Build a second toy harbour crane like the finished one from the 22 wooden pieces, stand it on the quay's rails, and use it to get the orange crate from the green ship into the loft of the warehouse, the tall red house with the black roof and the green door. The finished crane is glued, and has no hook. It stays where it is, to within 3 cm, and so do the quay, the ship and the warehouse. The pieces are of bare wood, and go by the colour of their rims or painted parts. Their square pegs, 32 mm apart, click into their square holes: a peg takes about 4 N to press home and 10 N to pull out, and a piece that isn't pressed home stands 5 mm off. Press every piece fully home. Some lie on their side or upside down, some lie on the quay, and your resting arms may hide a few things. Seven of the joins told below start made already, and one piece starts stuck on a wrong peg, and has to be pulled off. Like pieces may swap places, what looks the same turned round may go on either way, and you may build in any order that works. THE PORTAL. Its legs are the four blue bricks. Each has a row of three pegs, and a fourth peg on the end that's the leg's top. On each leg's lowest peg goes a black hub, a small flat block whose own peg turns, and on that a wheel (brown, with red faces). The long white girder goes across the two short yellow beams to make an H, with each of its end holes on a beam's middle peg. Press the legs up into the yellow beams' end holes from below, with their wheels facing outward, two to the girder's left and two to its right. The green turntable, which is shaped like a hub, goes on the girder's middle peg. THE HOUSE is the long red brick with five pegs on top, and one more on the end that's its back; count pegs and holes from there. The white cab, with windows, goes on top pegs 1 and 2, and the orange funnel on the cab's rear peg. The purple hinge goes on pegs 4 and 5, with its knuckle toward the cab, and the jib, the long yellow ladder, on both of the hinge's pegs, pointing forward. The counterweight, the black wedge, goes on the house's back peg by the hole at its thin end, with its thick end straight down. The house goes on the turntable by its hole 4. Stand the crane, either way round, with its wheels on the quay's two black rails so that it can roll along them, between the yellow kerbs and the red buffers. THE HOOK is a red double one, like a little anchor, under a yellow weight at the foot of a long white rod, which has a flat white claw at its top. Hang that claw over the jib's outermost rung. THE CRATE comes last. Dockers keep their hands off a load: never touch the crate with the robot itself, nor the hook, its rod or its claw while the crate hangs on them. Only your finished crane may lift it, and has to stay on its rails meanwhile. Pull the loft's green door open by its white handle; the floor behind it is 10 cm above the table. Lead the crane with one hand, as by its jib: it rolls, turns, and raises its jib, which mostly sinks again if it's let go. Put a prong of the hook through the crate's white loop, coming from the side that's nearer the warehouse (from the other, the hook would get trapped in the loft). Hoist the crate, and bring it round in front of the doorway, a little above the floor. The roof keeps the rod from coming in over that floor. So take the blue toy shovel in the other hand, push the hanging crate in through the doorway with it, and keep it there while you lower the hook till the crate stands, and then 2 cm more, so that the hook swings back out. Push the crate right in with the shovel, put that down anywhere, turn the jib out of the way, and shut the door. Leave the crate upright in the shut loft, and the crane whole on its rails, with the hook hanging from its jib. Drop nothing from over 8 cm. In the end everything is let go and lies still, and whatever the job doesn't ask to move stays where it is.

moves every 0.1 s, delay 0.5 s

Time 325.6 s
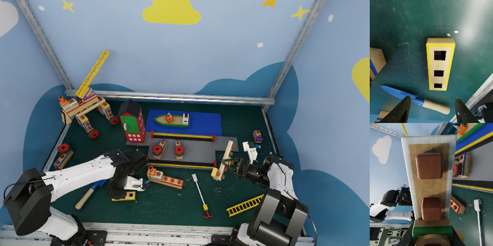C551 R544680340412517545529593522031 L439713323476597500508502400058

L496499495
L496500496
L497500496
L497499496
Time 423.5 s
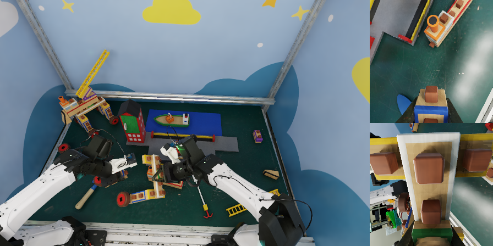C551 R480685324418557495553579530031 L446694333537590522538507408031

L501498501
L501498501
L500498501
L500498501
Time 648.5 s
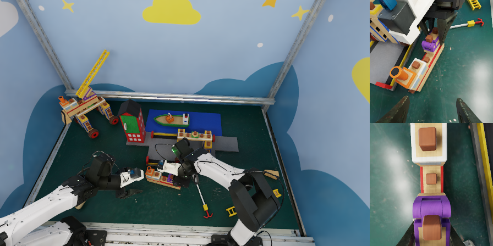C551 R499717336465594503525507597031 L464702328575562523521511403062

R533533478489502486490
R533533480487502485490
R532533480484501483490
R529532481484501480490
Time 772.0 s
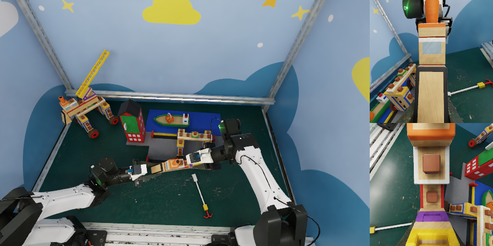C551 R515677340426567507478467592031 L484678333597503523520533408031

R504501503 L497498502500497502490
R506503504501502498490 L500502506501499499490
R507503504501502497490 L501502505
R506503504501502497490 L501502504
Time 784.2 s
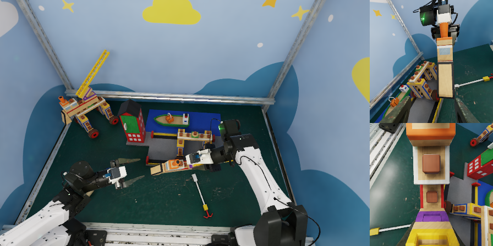C551 R515678338426567506480470593031 L467670330594503535531540414057

R505485521490522495490 L501507525493495497500
R504485522491522495490 L503505526493495497500
R503485522492523495490 L503503526494495497500
R503485522493523496490 L504504526494495497500
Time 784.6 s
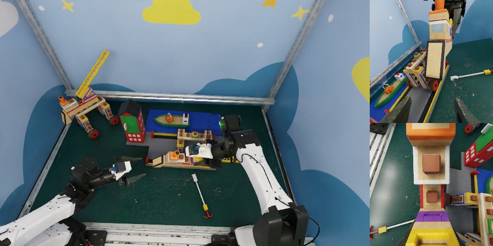C551 R517675342431572510494480598031 L468679336592512537533529410057

R503486523494524497490 L504506526493495497500
R503486523495524497490 L505508525492496497500
R503486524496525497490 L506507525492496497500
R502485526497525498490 L507507524491496497500
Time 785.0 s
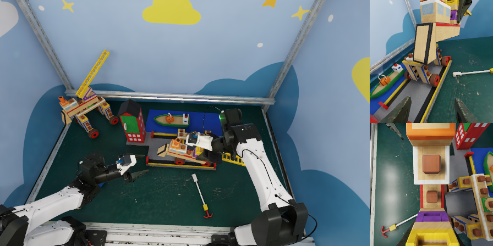C551 R520672346440578516516492598031 L469684343590516540536521409057

R501485527498525498490 L508507524491497498500
R501485527500525499490 L511508522491498498500
R500485528501525499490 L513510521491498498500
R500485528502526500490 L516512518491499498500
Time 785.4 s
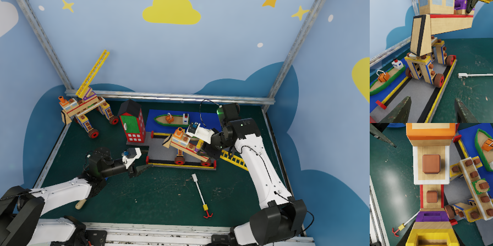C551 R522670349449583521539501592031 L472687350589518541539515409057

R499484530503526501490 L517511516491500499500
R499485530504527501490 L521509513493502499500
R498484532505527502490 L522508512494502499500
R497484532506527502490 L522512510495502500500
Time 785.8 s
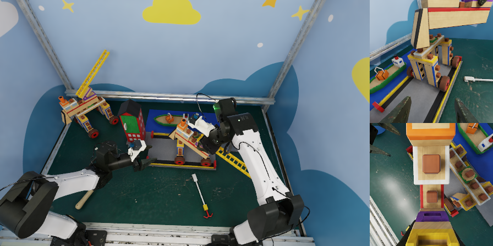C551 R524669353458587526562506579031 L475689358588521542542508409057

R497483533508527503490 L521513508495501500500
R496482534509527504490 L515510504496501500500
R496481536510527504490 L508505502
R494480538512527505490 L503502500
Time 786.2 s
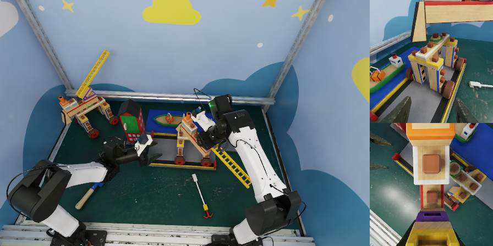C551 R524668357468589531580508559031 L480691364588522541542503409057

R494480539514527506490 L502503500
R493480538515527507490 L502503499
R492479539515527507490 L502503499
R492480541516527508490 L502503499
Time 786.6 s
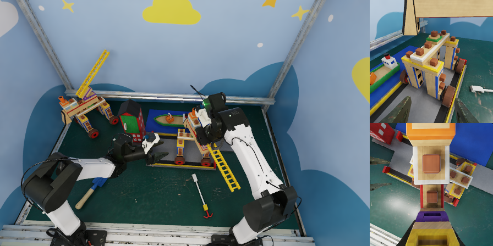C551 R525668360478591535593509535031 L486694366589524539540500408057

R492480541517527508490 L502503499
R492485540518526509490 L502503499
R493488539519524508490 L502503499
R493489535517519507490 L501503499
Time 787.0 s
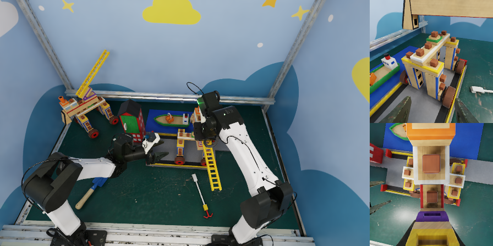C551 R524668364486590541599511510031 L486694367589524539540500408057

R495494530515512504490
R496494526513507503490
R496496524512504501490
R496494522512503501490
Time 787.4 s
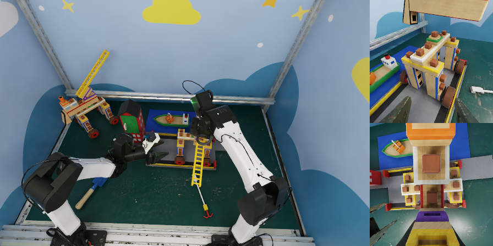C551 R522668369493587548598516486031 L487694366589524539540499408057

R496492522513502501490
R496492522513501501490
R496489521513501501490
R496483521514500501490
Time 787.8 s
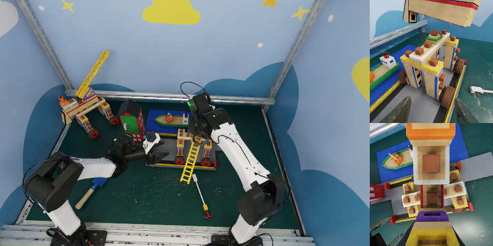C551 R522671371496586552595519474031 L487695366589524539540498409057

R496480520514500501490
R496479519514500500490
R497479519513500500490
R497478518513500500490
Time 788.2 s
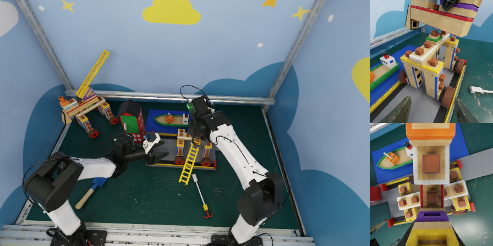C551 R522675372498586551594519472031 L487695366589524539540499409057

R497479518513500500490
R498479518513500500490
R498479518513500500490
R497479518513500500490
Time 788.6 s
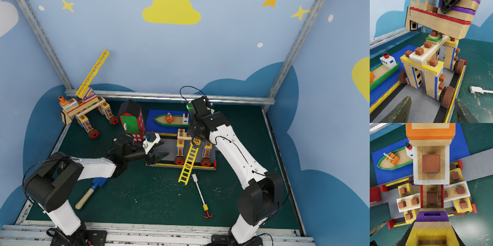C551 R522676372497586551594520472031 L487695366589524539540499409057

R497479518513500501490
R497479518513500501490
R497479518513500501490
R498479517512500500490
R500500500500500500490 L500500500
R500500500
hold
R499497504
R498497504
R497493507506498500490
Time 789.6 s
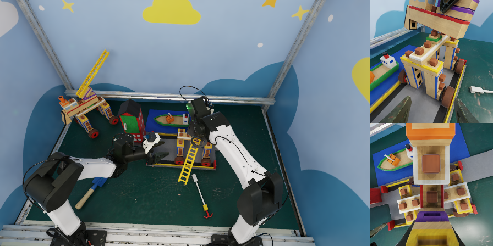C551 R522676373498585552594520472031 L487695366589524539540499409057

R495485513512496501490
R494481517515496501490
R495481517514496501490
R495481517513497501490
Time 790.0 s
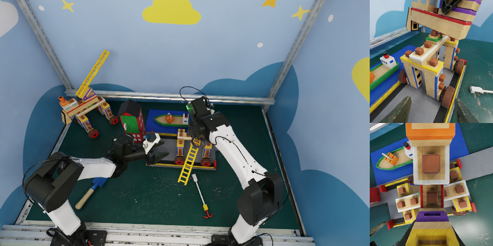C551 R522676372498586551594519471031 L487695366589524539540499409057

R495481515511497501490
R496482514510498500490
R497482513510498500490
R496482513510498500490
R496482513510498500490
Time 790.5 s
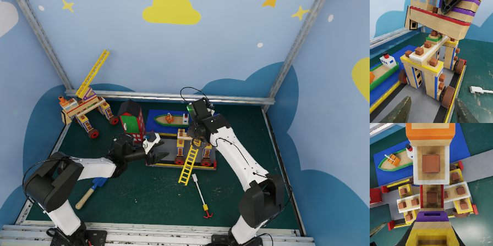C551 R522676373497584554594521472031 L487695366589524539540499409057

R497482513510498500490
R497482513510498500490
R497482513510498500490
R497482513510498500490
R497482513510498500490
R497483512509498501490
R497484510508499501490
R498488507506499501490
R498491505504500501490
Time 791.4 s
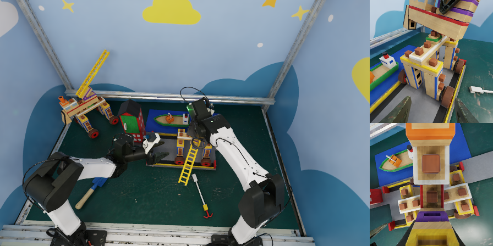C551 R522676373497584554594521473031 L487695366589524539540498408057

R498492504503500501490
R498492503503500501490
R498493503503500501490
R498493503503500501490
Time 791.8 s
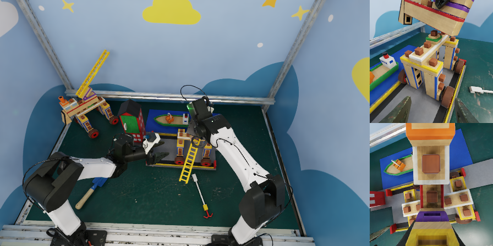C551 R521674375496581559594522475031 L487695366589524539540498408057

R499493503503500501490
R499493503503500501490
R499493503503500501490
R499493503503500501490
R499493503503500501490
R499494503
R499495502
R499497502
R499498501
R499499501
R499499501
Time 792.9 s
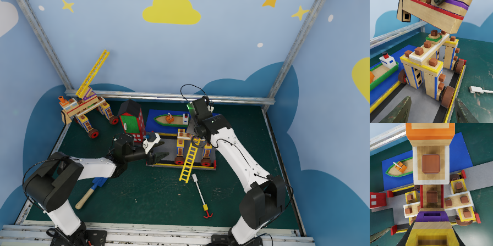C551 R521673376496580560594522476031 L487695366589524539540498408057

R499499501
R499499501
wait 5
R500501501500492500490
R501503502500484500490
R500505501500476500490
R502508501499473500490
R498508499499478501490
R493506498499485501490
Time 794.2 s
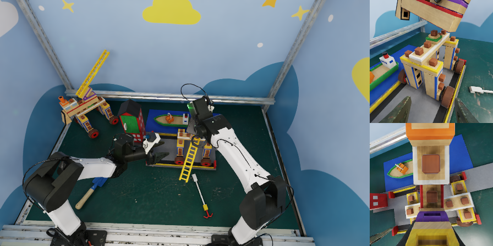C551 R521672376496579561595523477031 L487695366589524539540498408057

R491505497499490502490
R493503497499494502490
R495503498499496503490
R496504498498497503490
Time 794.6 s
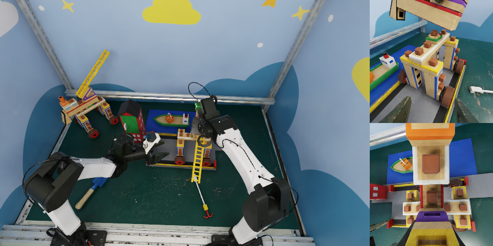C551 R523673377486579560597522494031 L487695366589524539540498408057

R496504498498497503490
R496504497498498502490
R497504498498498502490
R497504498498498502490
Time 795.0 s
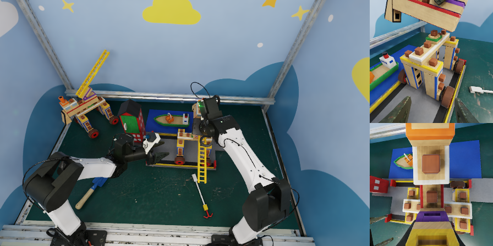C551 R523673377482579559598521502031 L487695366589524539540498408057

R497504498498498503490
R497504497498498503490
R497504498498498503490
R497504498498498502490
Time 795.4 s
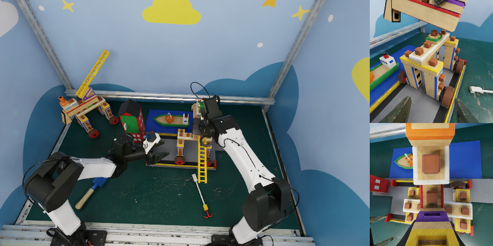C551 R522673377481578559598521503031 L487695366589524539540498408057

R497504498498498502490
R497504498498499502490
R497504498498499503490
R497504495498498502490
R497505492499498501490
R496505491
R498505492
R497503496
R499505500498500500490
R500506502
R500506502
R499506501
R498506501
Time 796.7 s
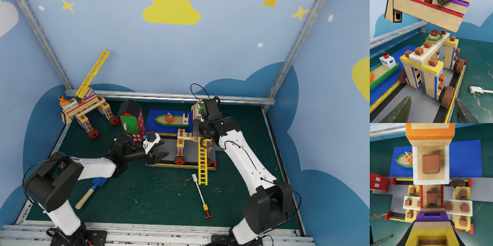C551 R522673376481578559598521504031 L487695366589524539540498408057

R498506501
R498506501
R498506501
R498506501
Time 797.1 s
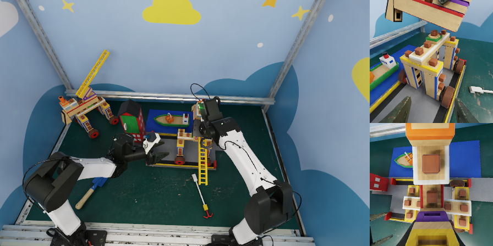C551 R523673376482578559598520504031 L487695366589524539540498408057

R498506501
R498505501
R498505501
R497505501
R497504501
R497504500
R498504501
R498504500
R498503500
R497504500
R497504500
R497504500
R498503500
R498503501
R498503501
R498503500
R498502500
R498502500
R498502500
R499502500
R499501500
hold
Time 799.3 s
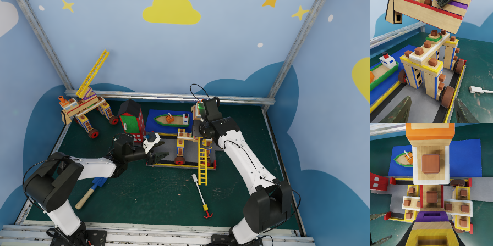C551 R522674376482579559598520504031 L487695366589524539540498408057

R498501500
R498502500
R498502500
R499501500
hold
R500501501
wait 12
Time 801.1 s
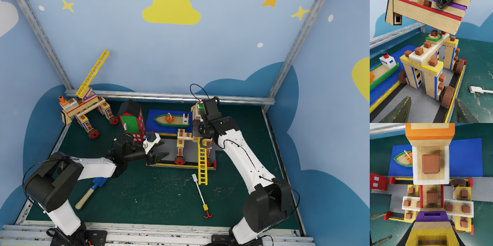C551 R522674376481579558598520504031 L487695366589524539540498408057

hold
hold
R500503501
R500506502499501499490
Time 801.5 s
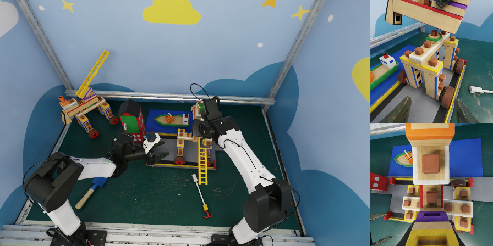C551 R522674376481579558598520504031 L487695366589524539540498408057

R500507503
R499510504498500499490
R498510503498500499490
R499507503
R499505502
R499505502
R499505502
R499505502
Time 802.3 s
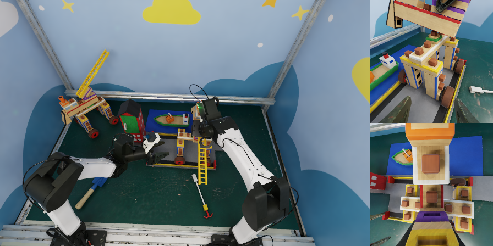C551 R522676377482580557598520503031 L487695366589524539540498408057

R499505502
R499505502
R499505502
R499505501
R499505501
R500505501
R500505501
R500505501
R500505501
R500504501
R500505501
R498502501501501503490
R496499502502501505490
R496499502502501505490
R497499500502501504490
R498499501502501504490
R498499500502501504490
R499499500502501503490
R499498500502501503490
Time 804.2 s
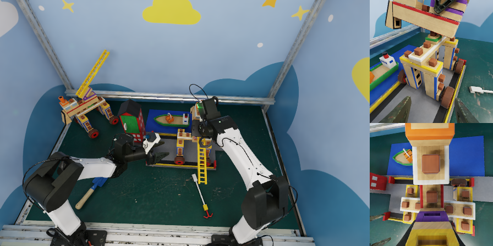C551 R522676377481580557598520504031 L487695366589524539540498408057

R500498499502501503490
R500498499501501503490
R500498499501501503490
R500498499502502503490
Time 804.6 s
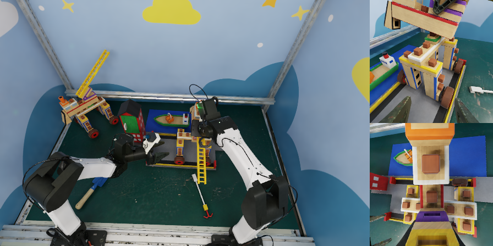C551 R521677377480580557598522504031 L487695366589524539540498408057

R500498500502502503490
R500498500502502503490
R500498499501501503490
R500498499501501503490
R500498499501501503490
R500503500500499502490
R499508500499496502490
R499510500496497498490
R498511499492497493490
R497511500489498489490
R498512500487499486490
R500513498487499485490
R500514497487499485490
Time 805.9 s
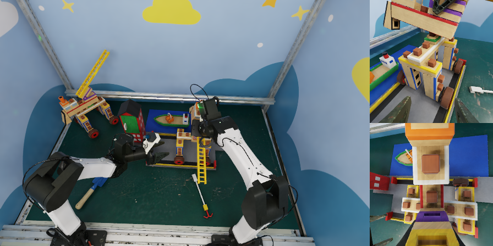C551 R521677378478579557597523505031 L487695366589524539540498408057

R501513497487499485490
R502512499488500484490
R503515496489500487490
R505517494491500490490
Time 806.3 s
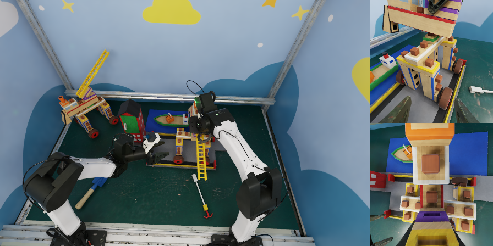C551 R520676379483585550598518504031 L487695366589524539540498408057

R507522490491500492490
R507528485488500492490
R508535479487499492490
R511542474486499491490
